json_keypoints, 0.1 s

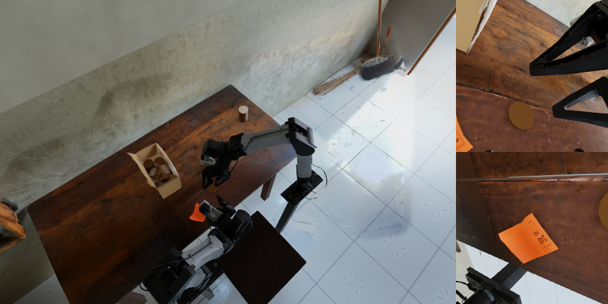R 246 43 117, -3 59 -80, -15 -80 -58, 68. L 172 81 126, 91 -26 -32, -6 -84 53, 51. Camera -175 300 1147, 41 -35 -84, -65 -76 0
{"right": {"points": [250.5, -27.8, 213.7, 252.8, 78.4, 142.7, 239.9, 8.4, 91.6]}, "left": {"points": [62.7, 112.3, 164.6, 169.9, 50.9, 145.0, 173.8, 110.5, 107.2]}}

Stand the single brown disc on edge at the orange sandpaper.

{"right": {"points": [256.0, -23.3, 205.3, 249.2, 61.8, 110.2, 245.8, -20.2, 77.9]}, "left": {"points": [62.7, 112.3, 164.6, 169.9, 51.1, 144.9, 173.8, 110.3, 107.3]}}
